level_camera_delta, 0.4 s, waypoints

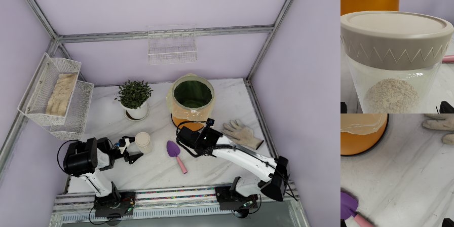R 140 795 306, 19 89 42, 92 -2 -39, 95. L -193 924 338, 93 9 36, 36 -6 -93, 95. Camera 983, -2 86 51, 100 2 0

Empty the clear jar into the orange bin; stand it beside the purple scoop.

R500500500 L524496512506507497500
